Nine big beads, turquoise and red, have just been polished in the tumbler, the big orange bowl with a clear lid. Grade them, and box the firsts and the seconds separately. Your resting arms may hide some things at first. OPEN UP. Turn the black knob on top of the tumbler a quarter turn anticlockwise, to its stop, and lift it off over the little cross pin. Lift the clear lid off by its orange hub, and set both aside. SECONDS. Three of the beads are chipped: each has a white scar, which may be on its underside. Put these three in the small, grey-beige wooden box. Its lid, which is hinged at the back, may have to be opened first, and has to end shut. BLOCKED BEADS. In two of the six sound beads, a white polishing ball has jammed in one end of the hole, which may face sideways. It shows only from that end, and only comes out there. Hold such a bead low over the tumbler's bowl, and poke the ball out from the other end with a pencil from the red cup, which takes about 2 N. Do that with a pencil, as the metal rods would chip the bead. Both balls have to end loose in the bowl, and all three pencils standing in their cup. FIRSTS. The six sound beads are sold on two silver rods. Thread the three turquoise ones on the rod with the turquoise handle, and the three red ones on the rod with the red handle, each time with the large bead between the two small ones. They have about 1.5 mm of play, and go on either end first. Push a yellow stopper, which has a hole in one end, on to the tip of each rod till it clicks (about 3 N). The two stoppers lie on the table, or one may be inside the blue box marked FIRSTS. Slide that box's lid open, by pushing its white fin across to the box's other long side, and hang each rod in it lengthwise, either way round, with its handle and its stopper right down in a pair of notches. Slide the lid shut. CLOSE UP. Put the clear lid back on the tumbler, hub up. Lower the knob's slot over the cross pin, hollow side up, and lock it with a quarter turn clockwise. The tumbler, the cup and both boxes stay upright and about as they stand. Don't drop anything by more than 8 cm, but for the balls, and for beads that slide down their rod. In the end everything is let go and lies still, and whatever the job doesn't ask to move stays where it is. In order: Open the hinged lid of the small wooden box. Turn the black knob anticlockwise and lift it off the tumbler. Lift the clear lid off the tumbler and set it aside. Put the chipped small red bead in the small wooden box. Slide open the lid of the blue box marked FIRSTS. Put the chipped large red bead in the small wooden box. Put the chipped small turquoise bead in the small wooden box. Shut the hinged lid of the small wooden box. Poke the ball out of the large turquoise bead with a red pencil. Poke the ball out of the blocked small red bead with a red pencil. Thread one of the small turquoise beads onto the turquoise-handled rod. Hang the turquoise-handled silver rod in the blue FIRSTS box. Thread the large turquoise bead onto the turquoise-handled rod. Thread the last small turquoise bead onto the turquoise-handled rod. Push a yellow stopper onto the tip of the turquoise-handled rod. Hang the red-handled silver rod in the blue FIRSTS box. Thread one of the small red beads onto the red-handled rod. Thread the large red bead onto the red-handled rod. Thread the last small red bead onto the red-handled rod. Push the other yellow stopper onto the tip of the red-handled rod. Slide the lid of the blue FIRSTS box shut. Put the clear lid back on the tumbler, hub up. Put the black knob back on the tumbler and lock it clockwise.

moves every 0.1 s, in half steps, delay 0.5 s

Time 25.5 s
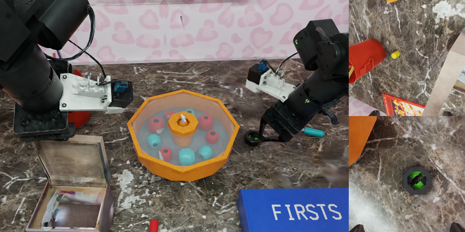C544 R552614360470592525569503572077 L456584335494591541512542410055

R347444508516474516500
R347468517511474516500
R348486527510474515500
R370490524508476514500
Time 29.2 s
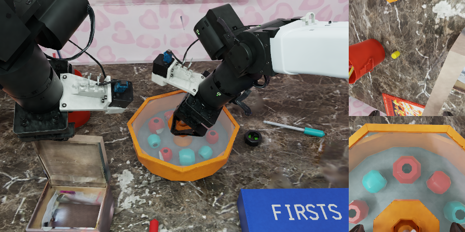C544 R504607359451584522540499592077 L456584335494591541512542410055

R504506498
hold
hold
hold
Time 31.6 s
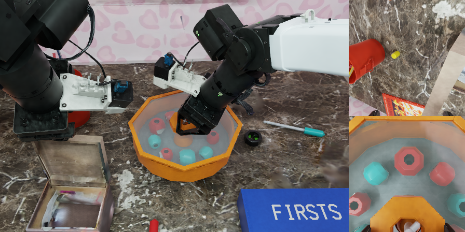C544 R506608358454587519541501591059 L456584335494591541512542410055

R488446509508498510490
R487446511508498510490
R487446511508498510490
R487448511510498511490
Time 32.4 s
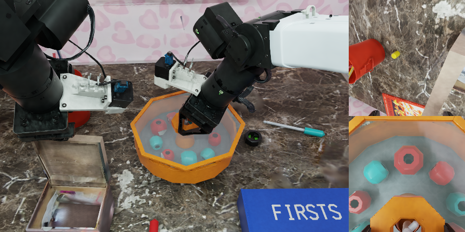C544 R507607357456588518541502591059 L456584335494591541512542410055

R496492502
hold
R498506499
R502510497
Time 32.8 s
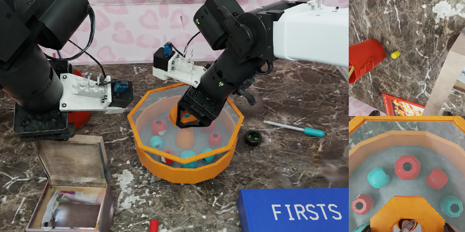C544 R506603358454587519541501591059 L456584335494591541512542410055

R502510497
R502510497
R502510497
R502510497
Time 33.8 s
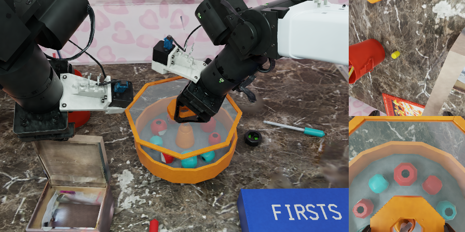C544 R505601359452585522541500591059 L456584335494591541512542410055

R506488501498500499490
R512476500497500498490
R527470513497502498490
R538464529498504499490
R555466548498508499490
R568474558497510498490
R567484556495508497490
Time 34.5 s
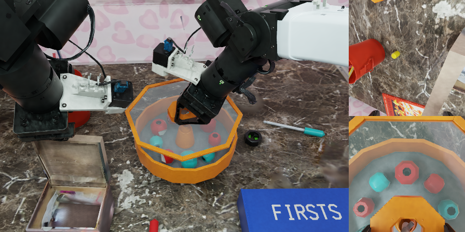C544 R505601358452585521541500591059 L456584335494591541512542410055

R563496555493508496490
R562506553491506495490
R563504555493508496490
R545506538493504496490
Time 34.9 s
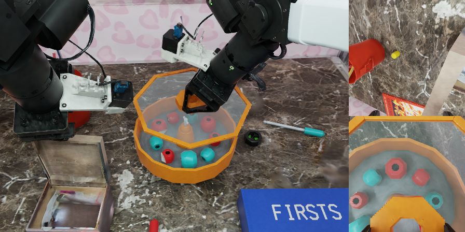C544 R510595363452585523544500590059 L456584335494591541512542410055

R544508544494504499490
R545512550494504499490
R551514563494506499490
R543516549494504499490
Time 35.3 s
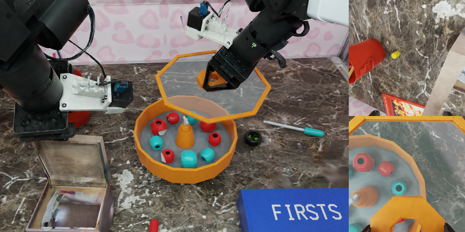C544 R521591373454585527551500586059 L456584335494591541512542410055

R545520550494506499490
R543524553492506498490
R545526566494508499490
R533528550494504499490
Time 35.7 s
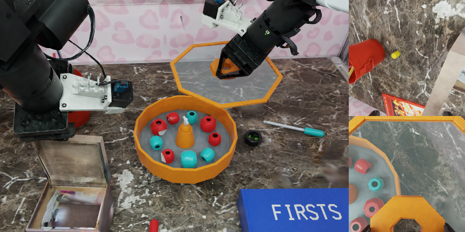C544 R527590381456585529555500584059 L456584335494591541512542410055

R541536549494506499490
R538538554494506499490
R532536556496506500490
R524548563497508501490
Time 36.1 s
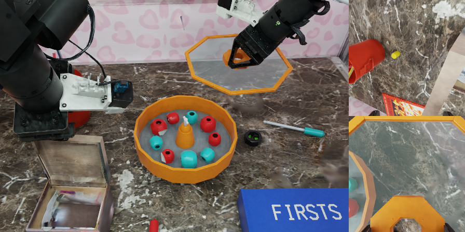C544 R535590390458585532560499580059 L456584335494591541512542410055

R522560562497510501490
R516550549498508499490
R502562548500508500490
R491568548502508501490
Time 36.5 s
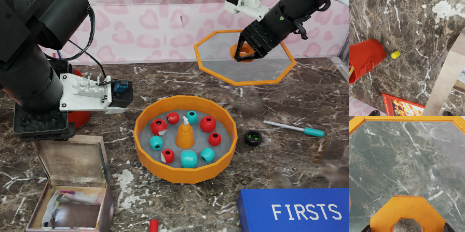C544 R540593400459584535564499577059 L456584335494591541512542410055

R487568550504508500490
R481586544501506498490
R474600533498504496490
R470610527495504497490
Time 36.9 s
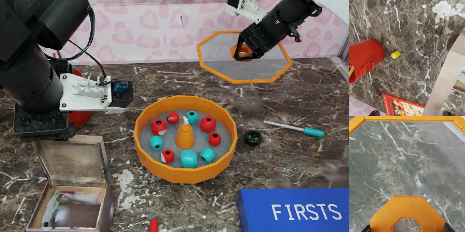C544 R542599408460584536566499575059 L456584335494591541512542410055

R475612518493504496490
R486606515493504496490
R496590514494504494490
R504576514496504495490
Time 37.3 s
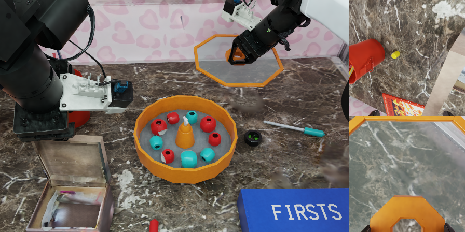C544 R539606414460583539568499573059 L456584335494591541512542410055

R506566510499504495490
R507562504498504496490
R508560502496504495490
R507548504498502496490
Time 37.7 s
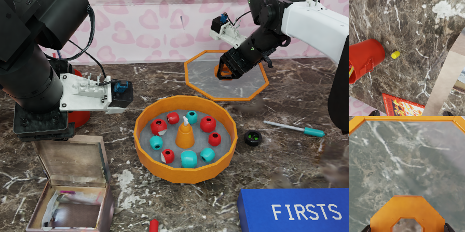C544 R534620415459584536568501573059 L456584335494591541512542410055

R507540509
R506548506
R506554501496502495490
R507554500494502494490
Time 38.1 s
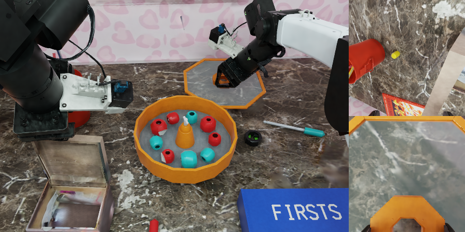C544 R534626415460584536569501573059 L456584335494591541512542410055

R507550500494502494490
R507546500494502494490
R507542500494502494490
R508540498494502494490
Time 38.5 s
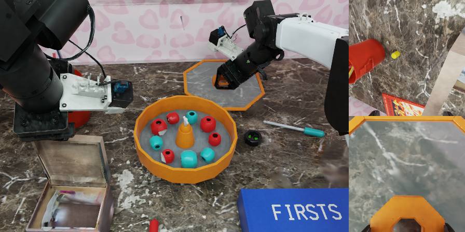C544 R534627416460583538569500573059 L456584335494591541512542410055

R507540500496502495490
R508536498496502495490
R505522499
R504510500
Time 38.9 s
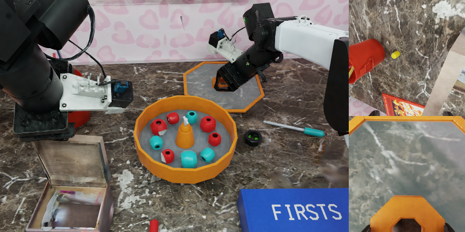C544 R534629416460583538569500573059 L456584335494591541512542410055

hold
hold
R503502499500500500520 L519502483485518503500
R503502499500500500520 L539504465471538506500
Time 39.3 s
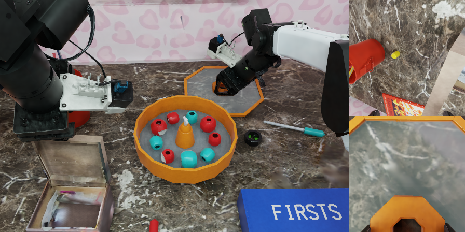C544 R535633416461585536569500572059 L456584335494591541512542410055

R501502498498500499515 L565500460464554507481
R502506492 L580496459459562506481
R505510487492500498500 L594504467460562505490
R505510484490500497500 L602516476460562505500
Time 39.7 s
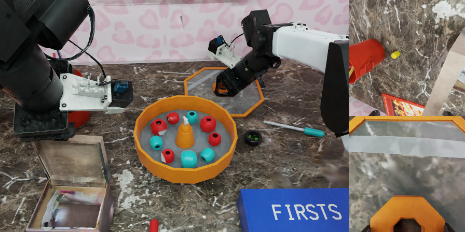C544 R535633416462585537569500572062 L456584335494591541511541409055

R506488482490500497500 L604536489462558506500
R505464484492500498500 L603546498466552506500
R504442489497500498500 L590556513473542503500
R506430494503498499500 L581562524478536501500
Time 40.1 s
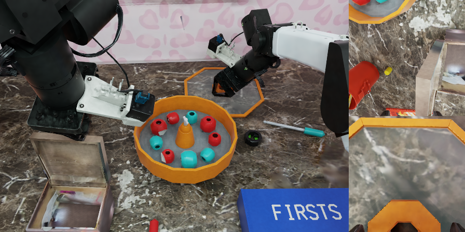C544 R534633417462584538569499572077 L466584332499596528487528405037

R515434479505496499500 L562574541484528500500
R523434465508494498500 L554586555486522501500
R534430427507490495500 L542580548487516499500
R540422408510488494500 L535568544489510498500
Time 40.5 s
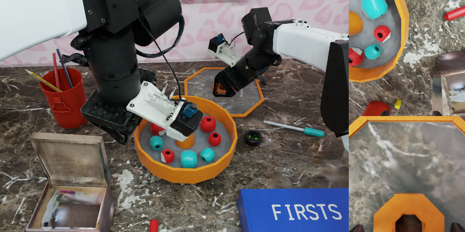C544 R535631415462586535569501572077 L484590334501599512460512409037

R548426387508484491500 L519536523493506496500
R547432379508482491500 L509510512
R544444373505480487460 L503498502
R542454365500478484460 L502496501
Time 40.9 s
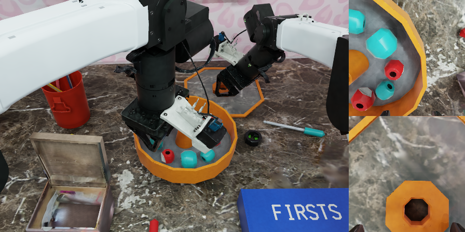C544 R536629410463587532568502573077 L494603341499600504447503415037

R540460361498474483473 L502496501
R537464355495472481494 L500496500
R537470346493470477500
R538472344491470476500
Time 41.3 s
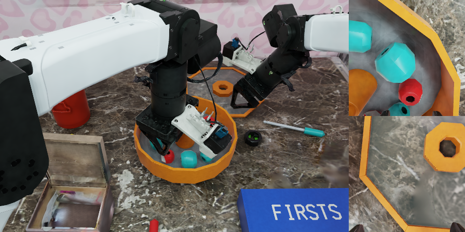C544 R543622390464589528563501577068 L497610345499600501444500417037

R538476339489468475500
R536478336487466474500 L500500496
R535480333484464472500 L498502496
R537482329480464470500 L498502496
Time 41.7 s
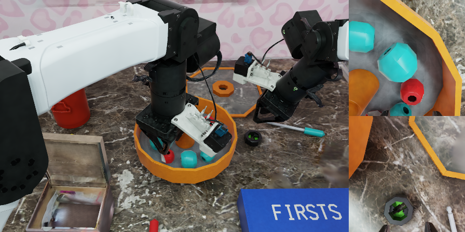C544 R549616369468592523554498584033 L497610345500600501444501417037

R540484329480462467500
R541486323477460464500
R540488329477458461500
R538488332477456461500
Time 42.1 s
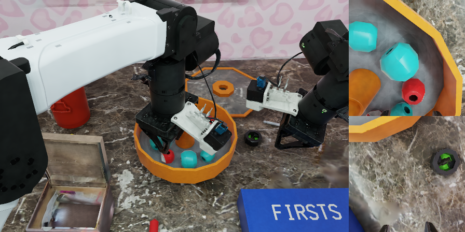C544 R553612347475595517542495591033 L498610345502600500444501417037

R532492363481462468500
R524494391486468476500
R523498430490482482500
R522502455491492488500
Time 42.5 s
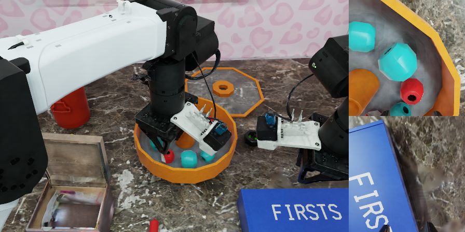C544 R556608325485598509523494597033 L497610345501600500444501417037

R524504470490500489500
R521504475492500490500
R520502477493500491500
R519502476493500491500
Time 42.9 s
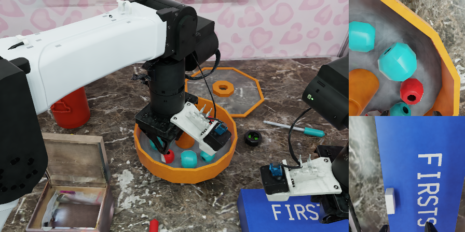C544 R556606308495600504501496600033 L497610345501600500444501417037

R517502480494500494500
R511500485
R505500491
hold
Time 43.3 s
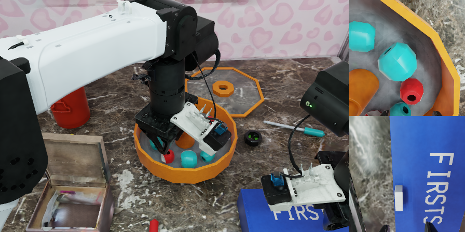C544 R557606306497600502499498600033 L497610345501600500444501417037

hold
hold
hold
R498522508 L494516503
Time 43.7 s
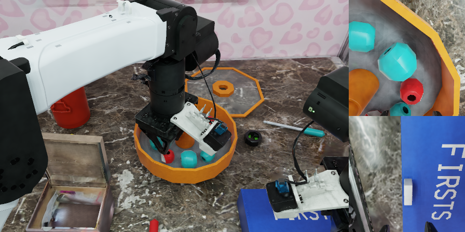C544 R559606303500600500499500600033 L497610345501600500444501417037

R497542512503500502500 L490530506
R496540514 L491526507
R494536515505500503500 L497520512505502499500
R492530518507500504500 L501514514507502495500
R495534513 L500518512506502497500
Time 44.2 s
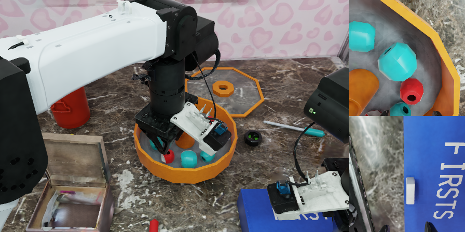C544 R560606303501600499499501600033 L497610345501600500444500417037

R496530514 L500512512506502497500
R496524514 L503504515509502496500
R494518515 L502502513507502495500
R495518513 L500504512506502497500
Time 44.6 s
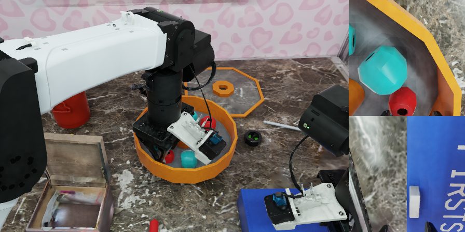C544 R560613302502600498499502600033 L495616344499600497444497417037

R495518513 L499502509506500497500
R496520511 L498502508505500499500
R495516513 L496500507
R496510511 L495496504
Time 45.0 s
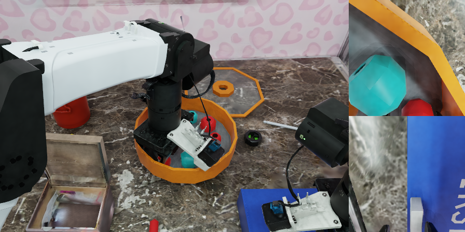C544 R560617302501600498499502600033 L495620344499600497444497417037

R496506511 L495494504
R497504510 L495494504
R497502510 L495494504
R498502508 L495494504
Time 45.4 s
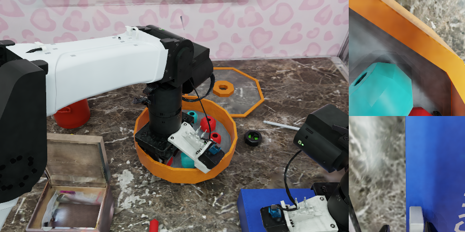C544 R560620302501600499499501600033 L496622345500600498443498418037

R498502508 L495494504
R499500506 L495494504
L495494504
L496494502
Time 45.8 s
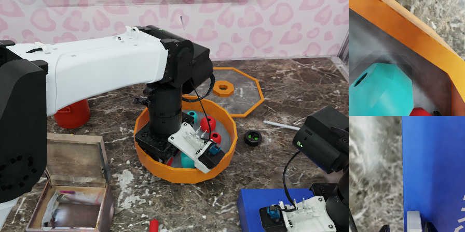C544 R560621302500600500499500600033 L496622345500600498443498418037

L496494502
L497494501
L498494499
L499494497
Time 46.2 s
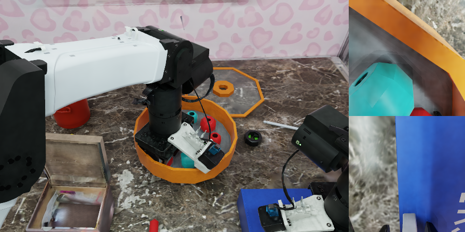C544 R560621303500600500499500600033 L496622345500600499443499418037

L501496498
L499496497
L501496498
L501496498
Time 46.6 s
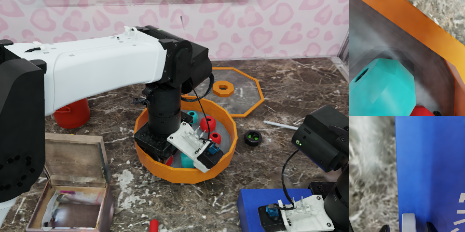C544 R560621303500600500499500600033 L495622346500600500444499417037

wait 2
R499498513500498500500 L501498498500500500478
R498500527500496500500 L501498498500500500478
R496498542 L504498500501500498488
R493496552505494503500 L505498503502500497490
R494496561505496503500 L503498499501500498490
R495496569505496503500 L500500496498500499490
R495496576 L494478490496500502490
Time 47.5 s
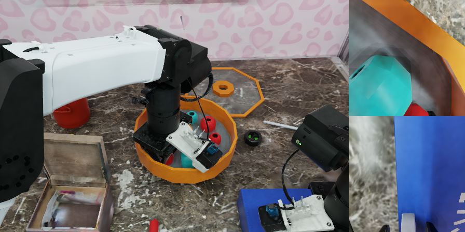C544 R560622304501600499499501600033 L495622345499600499443499418026

R494496578503498502500 L490458485493500505490
R495496576 L496432491496500502490
R495496576 L503416499501498498490
R495496564505498503500 L507432492503494495490
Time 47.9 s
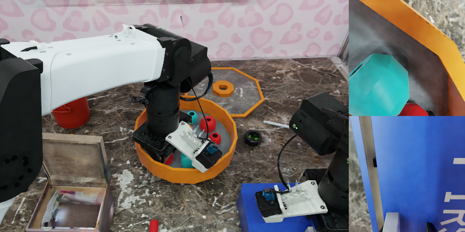C544 R560622311501600498499502600033 L495621345499600499443499418026

R495496553505496503500 L508450482504490493490
R496496539 L501462454503480490490
R496496535 L495466434505472487490
R495496525 L503480444504476489490
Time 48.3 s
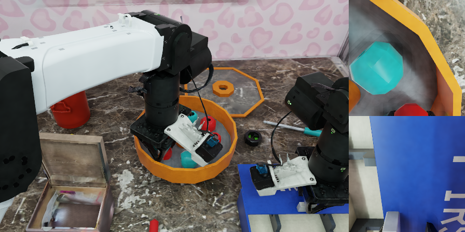C544 R560622322501600498500502600033 L494614344498600499443498418026

R494496518 L504480449506476485490
R494496510 L500486453506474485490
R495498509 L484494440504472486490
R495498509 L473486443505472484490
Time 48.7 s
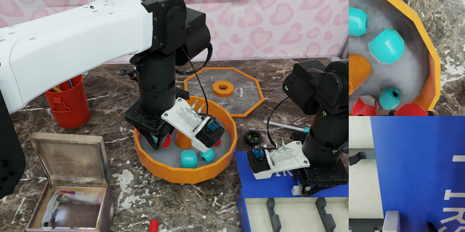C544 R560622329501600498499502600033 L493605341501600501448502415026

R495498509 L468484449506472482490
R495498509 L469490461506474482490
R496498507 L462498471505474484490
R497498505 L452504479505474484490
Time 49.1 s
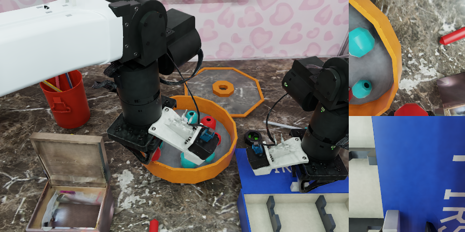C544 R560622331501600499499501600033 L488601330503600504458505410026

R496500502 L451506485504476486490
L448508493504478486490
L455508501504480486490
L458514505503482488490
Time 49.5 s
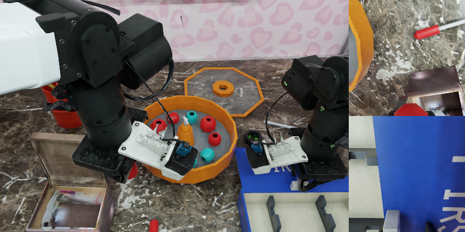C544 R560621332501600499498501600033 L480597319508599508468510406026

L466512506503488490490
L480512507502492492490
L488510509502496492490
L491510511502496492490
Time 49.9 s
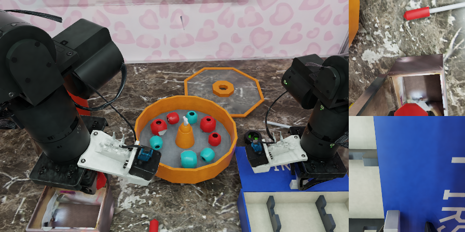C544 R560621332501600500498500600033 L468597315511599511481513403026

L493510512502496492490
L495508513502498492490
L497508512501498494490
L497508512501498494490
